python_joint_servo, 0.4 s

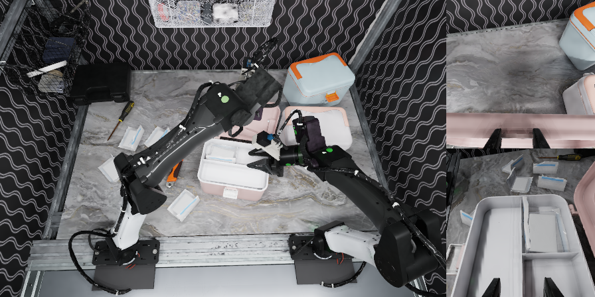R joints 20 69 43 -23 -49 -39, 235 -87 175, 15 86 -49, 98 -19 -4, 38. L joints -55 120 136 -68 -30 -33, 363 -60 295, 71 -13 -69, -19 -98 -1, 31. Camera -99 17 897, 46 -2 -89, -3 -100 1
right.servo_j([0.342, 1.211, 0.757, -0.402, -0.857, -0.676])
right.gripper.move(0.038)
left.servo_j([-0.952, 2.097, 2.366, -1.189, -0.532, -0.582])
left.gripper.move(0.031)

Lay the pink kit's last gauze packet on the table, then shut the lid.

right.servo_j([0.420, 1.280, 0.689, -0.098, -0.830, -0.544])
right.gripper.move(0.039)
left.gripper.move(0.027)
